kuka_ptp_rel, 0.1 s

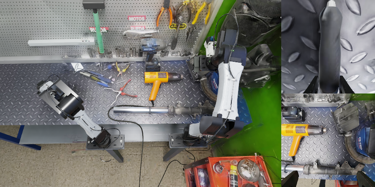R joints -12 78 99 -83 -6 -11, 282 -273 321, 48 0 -88, 1 -100 0, 92. L joints 50 108 66 -49 0 50, 203 473 21, -1 -2 -100, 1 -100 2, 33. Camera -196 45 949, 47 -2 -88, -2 -100 1

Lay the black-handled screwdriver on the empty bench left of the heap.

L: PTP_REL {A1 0.01, A2 -0.63, A3 -0.05, A4 -0.04, A5 -0.04, A6 0.01}
L: GRIP(58.1)
